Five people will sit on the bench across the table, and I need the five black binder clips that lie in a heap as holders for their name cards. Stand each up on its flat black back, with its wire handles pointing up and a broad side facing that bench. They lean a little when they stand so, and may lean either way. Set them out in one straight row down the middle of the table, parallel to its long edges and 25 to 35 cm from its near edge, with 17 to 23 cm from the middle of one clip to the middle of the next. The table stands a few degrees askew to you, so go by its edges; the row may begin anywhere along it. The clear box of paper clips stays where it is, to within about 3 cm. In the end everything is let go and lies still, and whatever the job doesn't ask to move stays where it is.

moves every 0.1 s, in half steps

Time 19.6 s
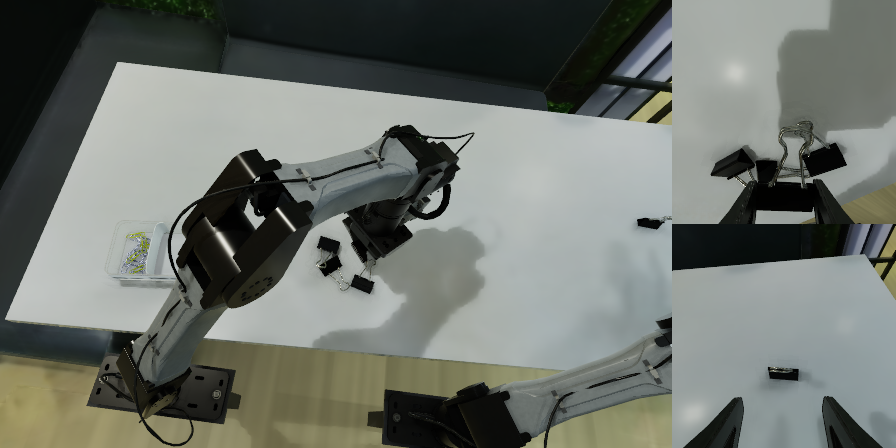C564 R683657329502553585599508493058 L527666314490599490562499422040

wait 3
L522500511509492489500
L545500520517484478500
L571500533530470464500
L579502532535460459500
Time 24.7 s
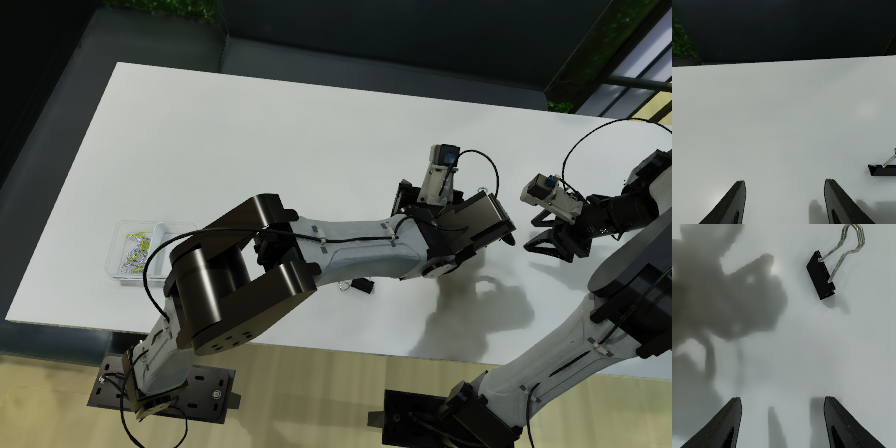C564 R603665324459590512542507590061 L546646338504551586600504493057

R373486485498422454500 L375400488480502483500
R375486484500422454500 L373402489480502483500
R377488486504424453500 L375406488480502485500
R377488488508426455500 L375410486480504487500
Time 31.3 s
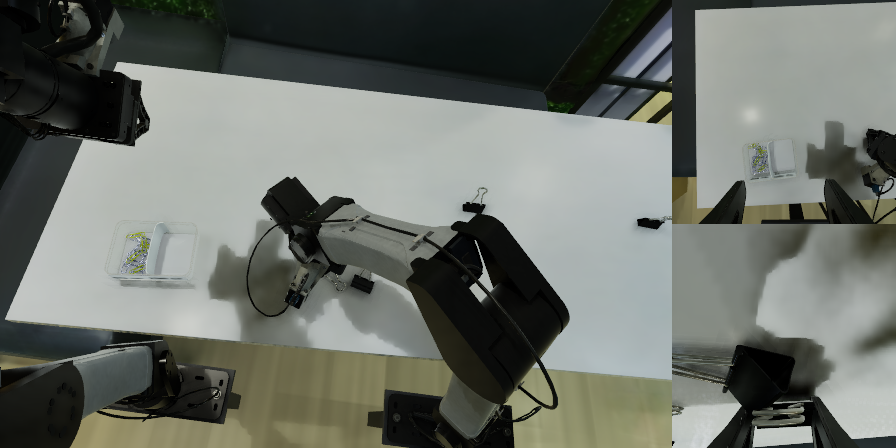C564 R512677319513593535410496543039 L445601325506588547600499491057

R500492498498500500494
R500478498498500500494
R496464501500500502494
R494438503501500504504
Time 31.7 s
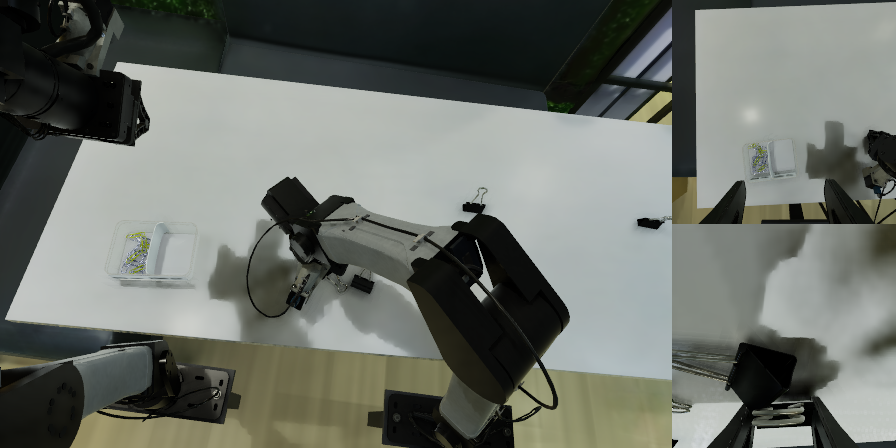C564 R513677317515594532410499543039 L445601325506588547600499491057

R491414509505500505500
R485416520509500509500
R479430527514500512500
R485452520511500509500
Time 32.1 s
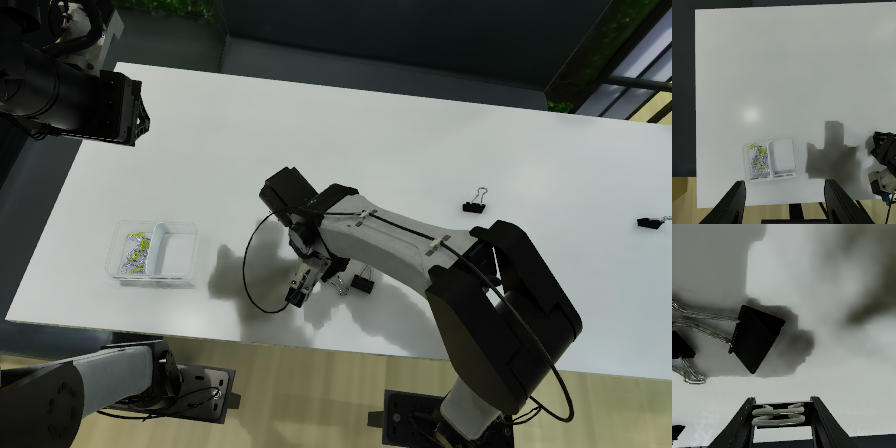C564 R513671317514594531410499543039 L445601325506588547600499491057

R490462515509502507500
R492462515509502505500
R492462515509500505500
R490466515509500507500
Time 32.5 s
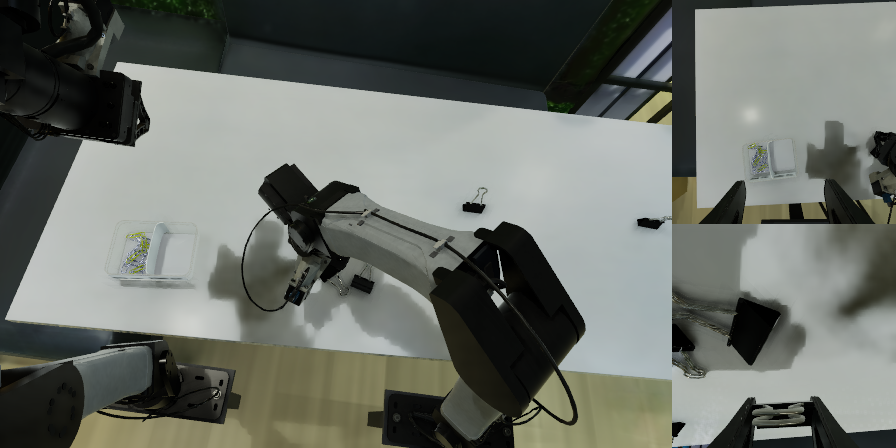C564 R512669318513594533410497543039 L445601325506588547600499491057

R494476513509500505500
R499488506
R502498502
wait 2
R525494505492514501500 L518518496494518501500
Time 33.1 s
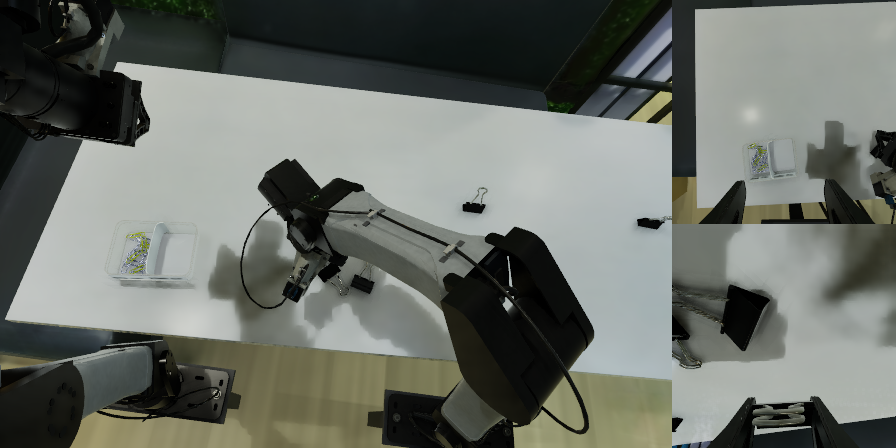C564 R512667319512593534410495544039 L445601325506588547600499490057

R547488508484528504500 L537534489486536502500
R573478515478548513500 L560556484479560507500
R583472517473562524500 L582570479473578508500
R597468517468576534500 L594584477467592512500
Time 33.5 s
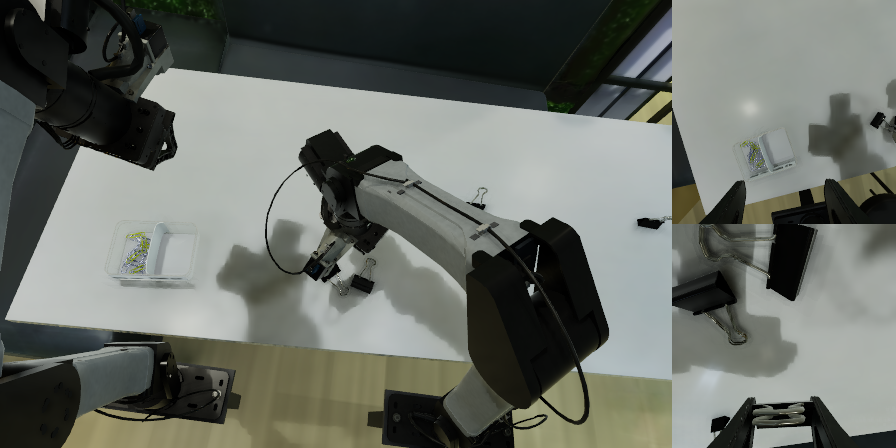C564 R528662321517597517425501567039 L453610323513594533593500464057

R601462519467584541500 L598588475468598516500
R601462519472588548500 L595588473470602520500
R595464520475588554500 L591588470473602524500
R593472518479588557500 L585588473478602531500
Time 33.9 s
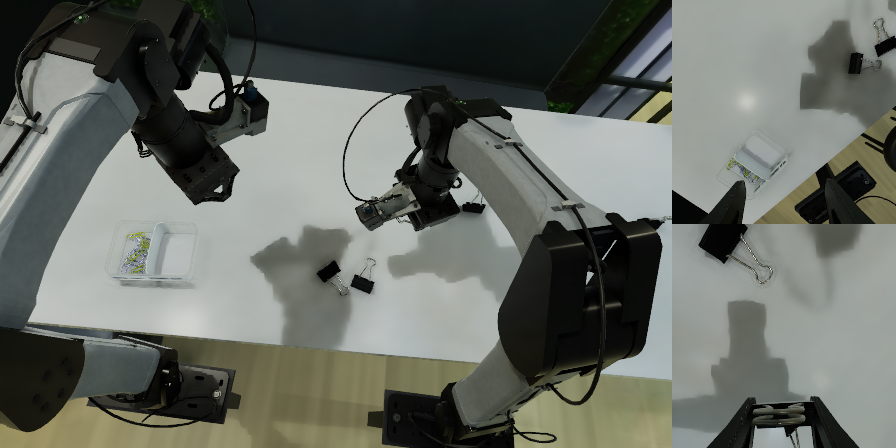C564 R551654325500600500468500595039 L470625318514599508562498422057

R592476522484588561500 L581588475484600534500
R592490524488588564500 L580588479491600538505
R592500526493588566500 L576588480493598539505
R591510528499588567500 L574588482499598540500
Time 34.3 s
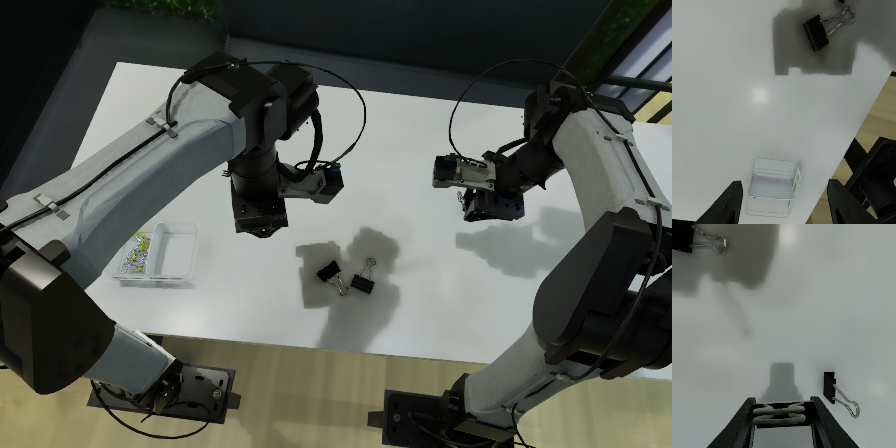C564 R574650328473596505519500598039 L486640313497600498513498401062

R591514532505588568500 L573588484504598542500
R592524536515588567500 L571586485508598543500
R596532542523590566500 L571586487512598543500
R593544534527590565500 L567584489517594540500
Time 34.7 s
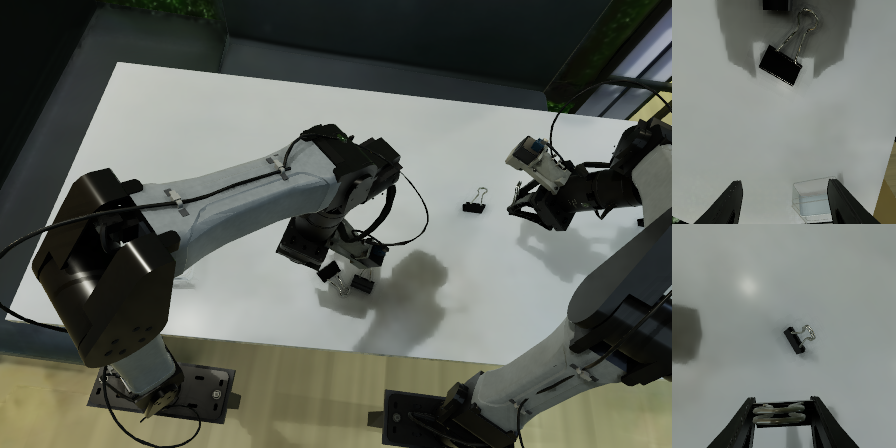C564 R597651334461585537563496577039 L501655309480598509462501408062

R590558526527590569500 L563580492519592538500
R588562523531590568500 L550566493521578534500
R587562519535590568500 L540554497520568530500
R580562514537588568500 L518530502513544522500
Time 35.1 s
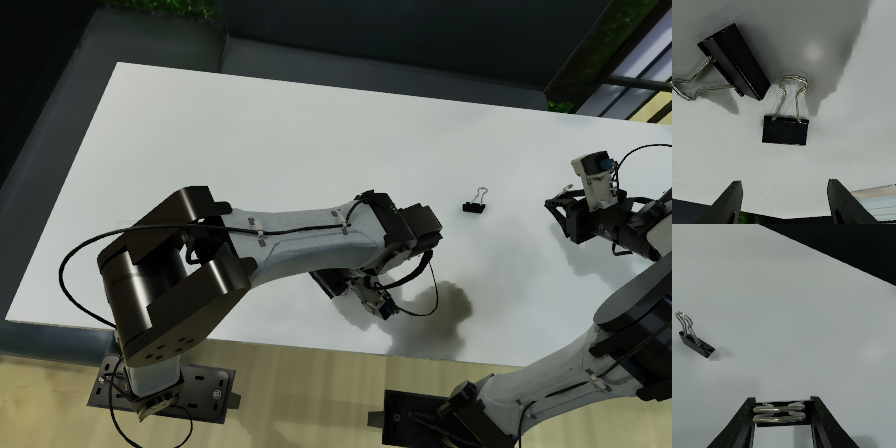C564 R621657341478561577592488536039 L512666307476593528429503430062

R576568508537586570500 L503514506506526517500
R559580500529574569500 L497506508504512512500
R546596494521564568500 L497504506503508508500
R519604489508544557500 L499506504501506506500
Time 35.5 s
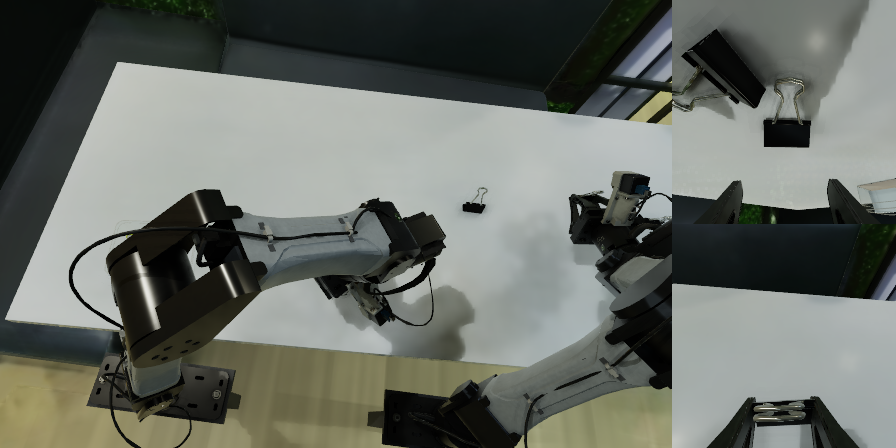C564 R636662344502535594600498499039 L512666308474591532425501434062

R502608486496528547500 L500506502501506506500
R492592485492514533500 L500506500501504504500
R490574487493508523500
R486556488494504517500
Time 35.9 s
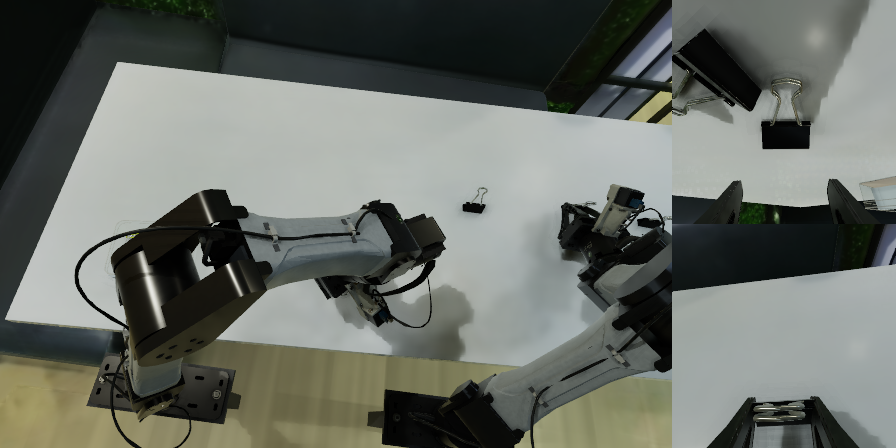C564 R637670344505535593599511490039 L511667308472590533423500436062

R486546488494502513500
R486542488493502511500
R486540488493502509500
R486540488493502509500
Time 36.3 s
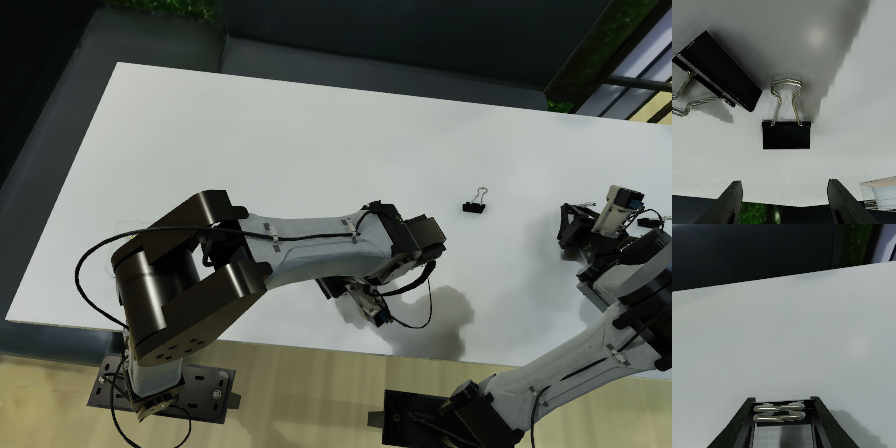C564 R637671344506536593599512489039 L512667308473590533423500436062

R486540488495500509500
R489534491495500509500
R491522495497500506500
R496506499
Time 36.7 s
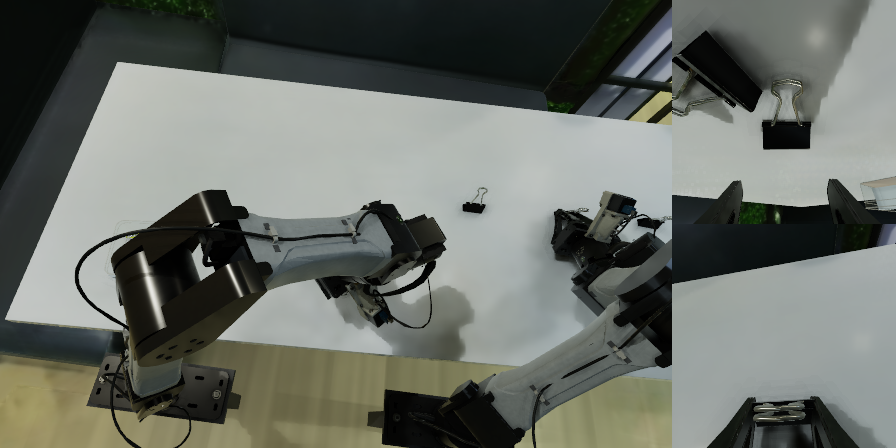C564 R636675343505538593598514489039 L512667308473590533423500436062

R496506499
R496506499
R496506499
R496506499
R496504499
R498504498
R498504498
R498504498
R498504498
R498504498
R498504498
R498504498
R498504498
R498504498
R498504498
R498504498
R498504500500500500519 L496518497503500504500
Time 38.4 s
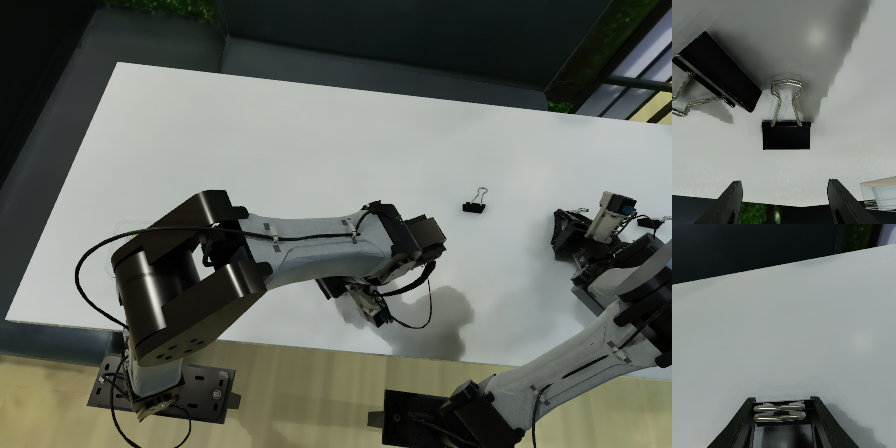C564 R636675343505537593598515489039 L512667308473590533423500436062

R498504500500500500519 L491538493503500508500
R502500502500500500512 L491542495503500508500
R506502499 L494538501503498506500
R506502499 L501526506
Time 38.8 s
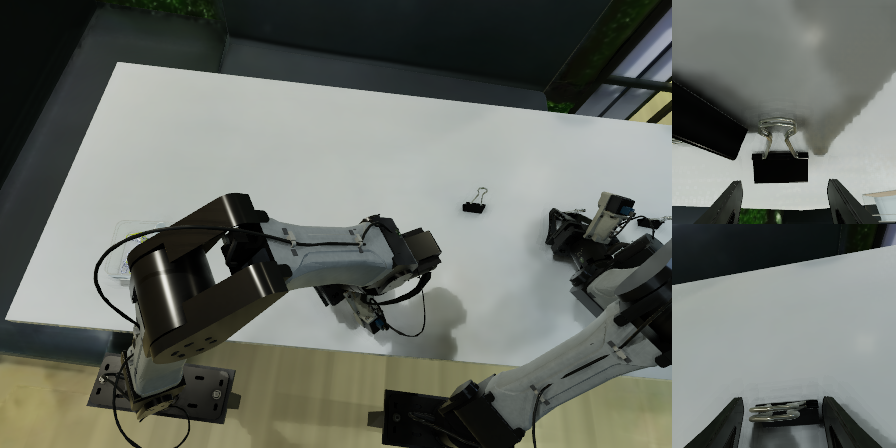C564 R635675343503537593598515491057 L511674307471590534422499437062

R506502499 L503524508504498499500
R506502499 L501516506
R506502499 L496508503
R506502499 L496502503
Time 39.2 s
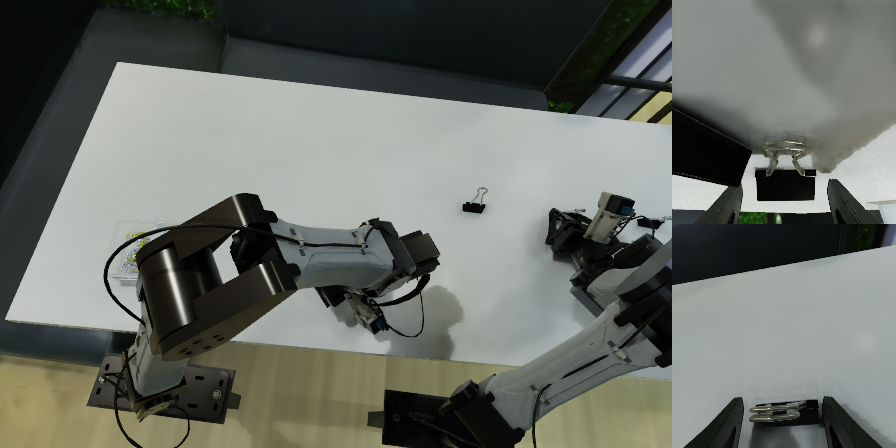C564 R635675343503537593598515491057 L512676307472590534423500437062

R506502499 L497502504
R506502499 L499500504
R506502499 L496500503
R506502499 L498500502
R506502499
R506502499
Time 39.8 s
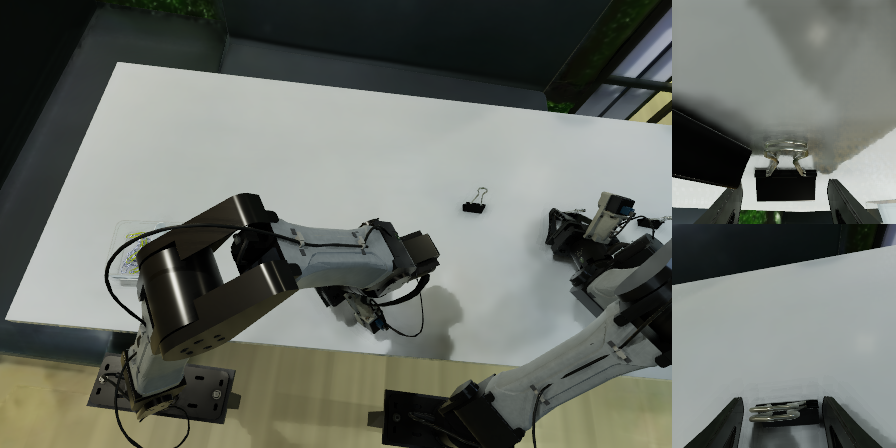C564 R635675343503537593598515491057 L512676307471589535423500436062

R506502499
R506502499
R506502499
R504480487 L500506500500500500494
R503456473 L500514500500500500494
R502420453486502500500 L500514500500500500489
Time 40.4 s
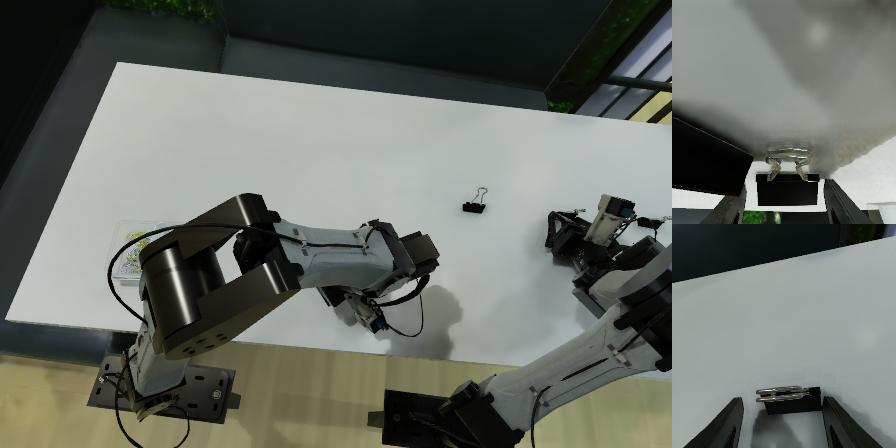C564 R633675339502542591597520489058 L512677308471589535423500436055

R505386445479498497500 L498510498500500502489
R513370458480494485500 L498508498500500500489
R527362478486490470500 L500508498498500500489
R541380505499490462500 L500508498498500500489
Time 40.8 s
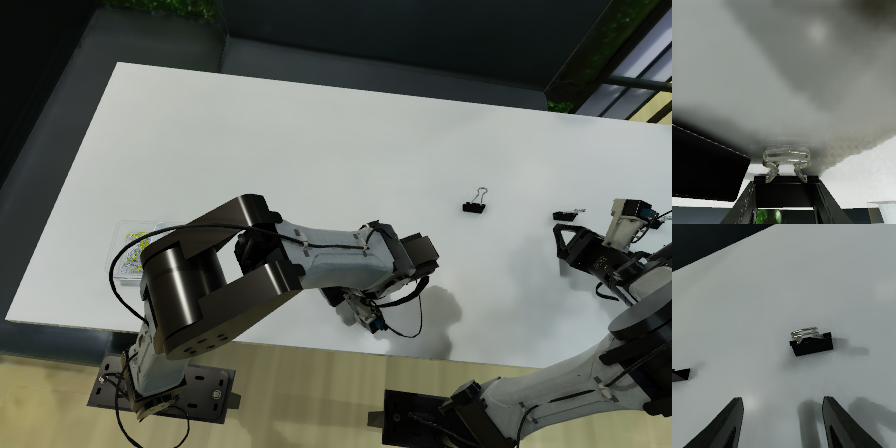C564 R629666329493559581594530486058 L511677308471589536423500437039

R544406514509494460500 L500508498498500498489
R536430515510496466500 L500502498498500498494
R530440514508498473500 L500496498498500500494
R528438514509498475500 L500482498498500500494
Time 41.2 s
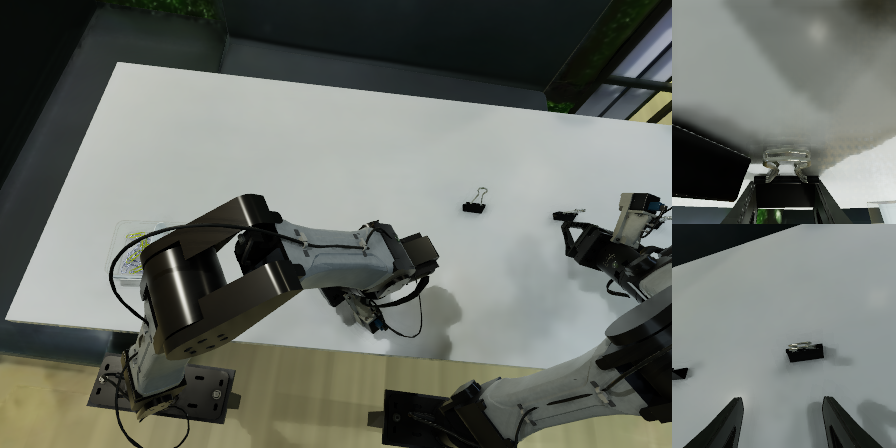C564 R631664329495559580596524488058 L511677308471588536423500437039

R528438514509500477500 L502468498498500498504
R524442513510500481500 L504444499
R515460510506500487500 L515420504501500492500
R509482505503500494500 L525424509504500487500
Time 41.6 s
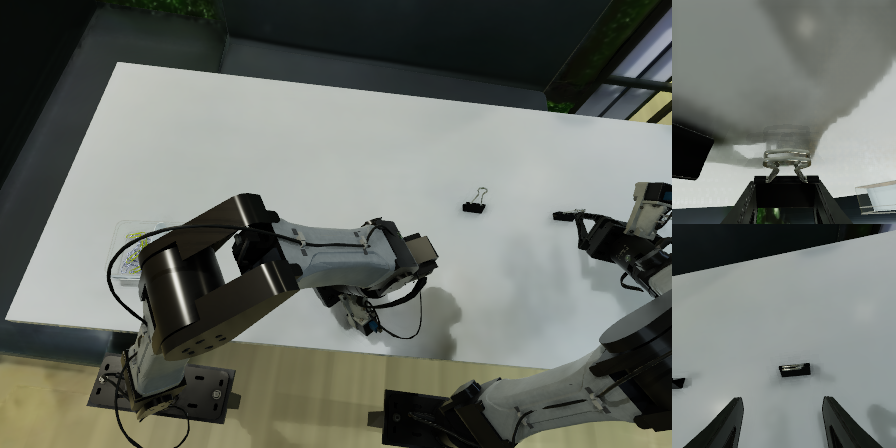C564 R634656331500556583598516489058 L508673306465587534423494437039

R504496501 L530438512506500483500
L523458509504500485500
L519466506502500488500
L519466506502500488500
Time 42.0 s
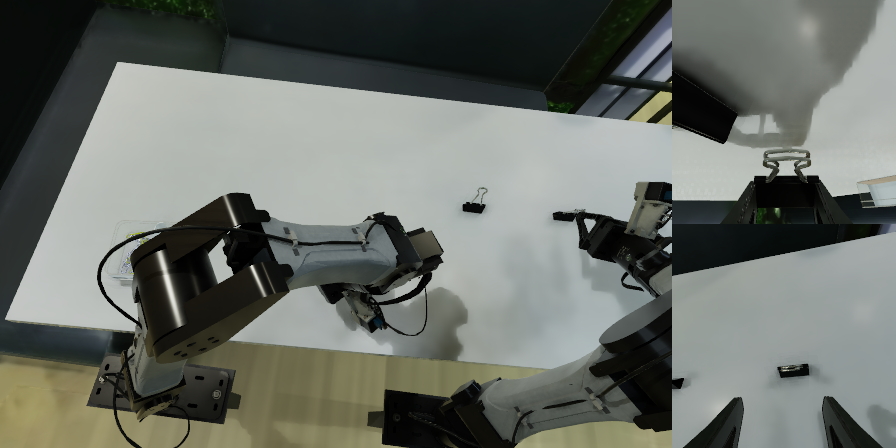C564 R634656331500556583598516489058 L510671307467588534423496437039

L519466506502500488500
L517470506503500490500
L510480503501500492500
L504494499
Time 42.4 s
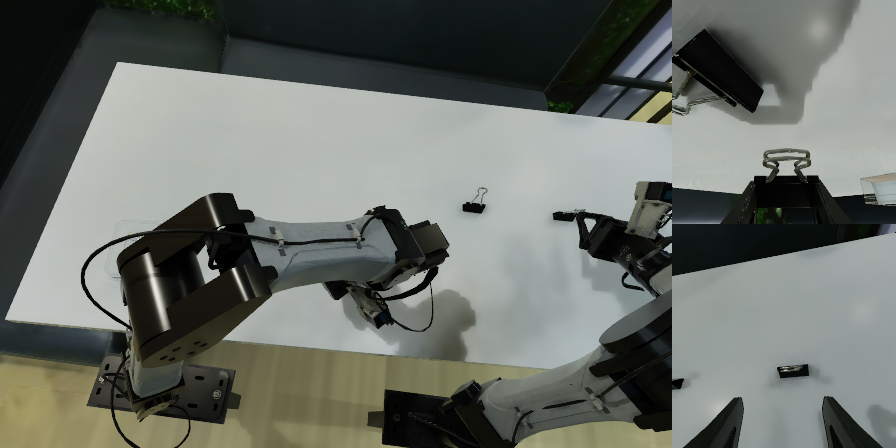C564 R634656331501556583598515489058 L512667308471589536423501436039

hold
hold
hold
hold
R462506491486500502500 L493502511491482493500
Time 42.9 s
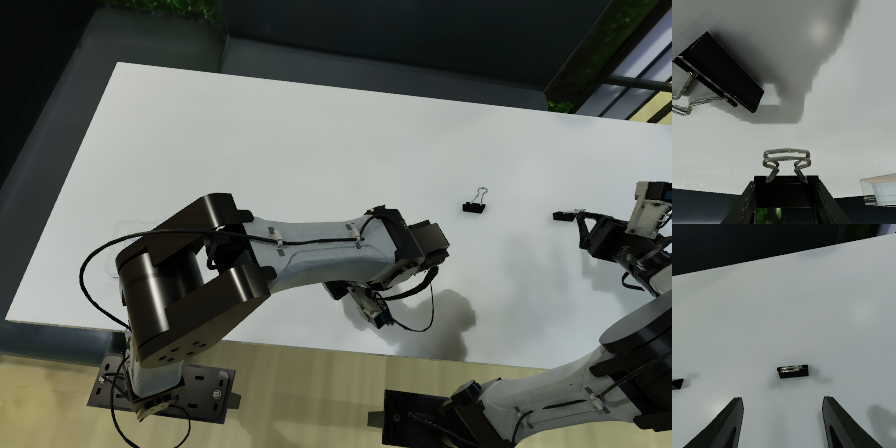C564 R634656330501557582598515488058 L512667308471589535423501436039

R425512480472502502500 L489504522482466484500
R383516467456504502500 L485506536474442469500
R352528463444504505500 L481512541468426458500
R349542453436508506500 L481516539467416448500
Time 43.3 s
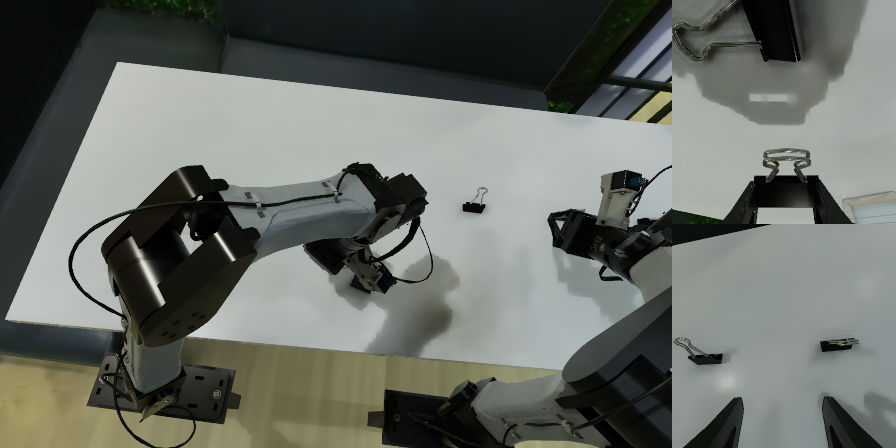C564 R618654328499570572598514487058 L508666314476595520441502419039

R356548446434512505500 L487514538468412442500
R359550440432514505500 L493510539475410433500
R361548438432518505500 L493508535481408430500
R365544437432520505505 L485510526485408431500
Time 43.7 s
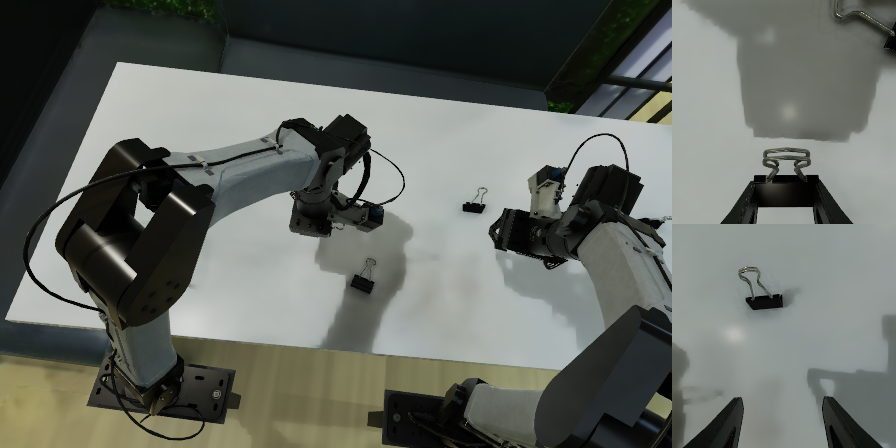C564 R588660319494592539598514483059 L505667327510599507493508401039

R369538441436522504505 L483514522487408431500
R372526450440522504500 L481516523493410432500
R371524459440524504500 L477516523499408434500
R365530457438524506500 L475516524506408437500
